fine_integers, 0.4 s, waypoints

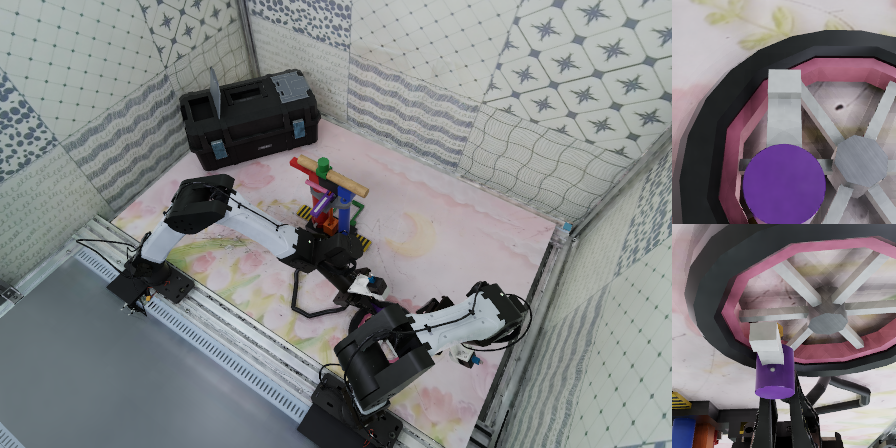R 207 -327 125, 7 57 -82, -99 12 0, 39. L 216 -225 47, -1 -82 -57, -100 0 1, 16. Camera -131 -339 964, 46 30 -84, 54 -84 0
20727,-32676,12463,-17503,19702,5455,3921,21578,-22494,4723,16389,-16322,8493,1563

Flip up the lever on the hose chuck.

21682,-32274,8439,-19670,19530,4805,3842,21161,-21511,2289,16986,-16560,7821,0
